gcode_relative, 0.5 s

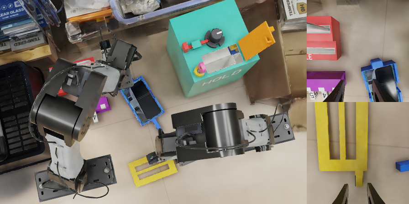R 12 -42 43, -4 22 -97, 99 14 -1, 31. L 265 95 94, 22 4 -97, 3 -100 -4, 44. Camera -8 36 1157, 16 -4 -99, -23 -97 0

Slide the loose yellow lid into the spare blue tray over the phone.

T1 G91 G1 X0.0 Y0.0 Z0.0 A0.0 B0.0 C0.0 S30.2
T2 G91 G1 X15.3 Y-29.2 Z-17.5 A-1.1 B2.1 C7.1 S44.1
